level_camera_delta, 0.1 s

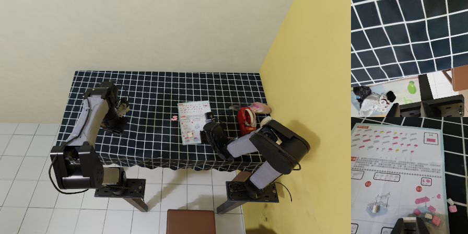R 147 859 463, -14 60 79, 98 -3 20, 15. L -251 742 382, 0 100 -1, 96 0 -28, 25. Camera 879, -1 85 52, 100 1 0

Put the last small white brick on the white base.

R495485507508502504498 L500500500500500500501
